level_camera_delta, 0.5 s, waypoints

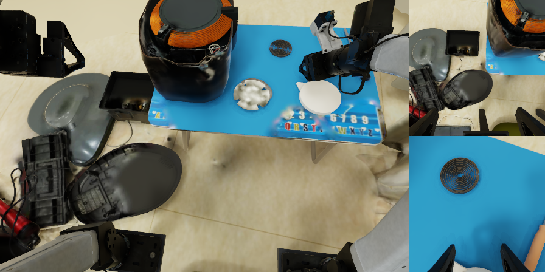R 265 520 422, -17 81 57, 96 1 28, 56. L -249 251 235, 5 88 47, 100 0 -10, 95. Camera 560, -6 92 39, 100 6 0

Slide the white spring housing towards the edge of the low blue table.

R506524472496504499499
